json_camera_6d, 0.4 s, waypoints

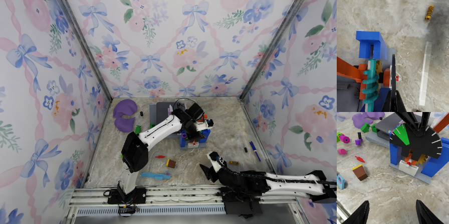R 202 267 739, -50 -24 83, 81 -46 36, 68. L 164 132 806, 48 47 74, 15 79 -60, 5. Camera 900, 0 -62 -78
{"right": {"position": [0.202, 0.267, 0.739], "rotation": [-0.298, -0.855, -0.426, 0.812, -0.461, 0.358], "gripper": 0.068}, "left": {"position": [0.164, 0.132, 0.806], "rotation": [0.866, -0.395, -0.308, 0.145, 0.787, -0.600], "gripper": 0.005}}

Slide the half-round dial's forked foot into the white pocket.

{"right": {"position": [0.202, 0.266, 0.738], "rotation": [-0.296, -0.858, -0.419, 0.812, -0.457, 0.363], "gripper": 0.068}, "left": {"position": [0.164, 0.134, 0.806], "rotation": [0.870, -0.376, -0.319, 0.106, 0.775, -0.623], "gripper": 0.000}}
